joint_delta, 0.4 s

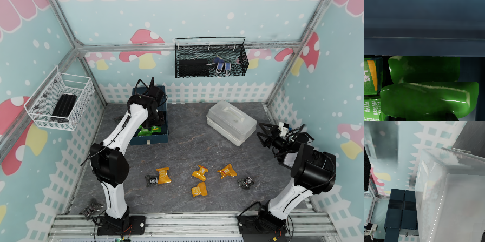R joints -31 106 41 53 -66 68, 413 -373 143, 81 58 -9, 4 -21 -98, 90. L joints -21 111 112 -73 -7 -25, 411 176 196, 32 1 -95, 11 -99 3, 30. Camera -119 45 883, 63 0 -78, -1 -100 0

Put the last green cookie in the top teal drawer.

R500500500500500500501 L502494493519505512470
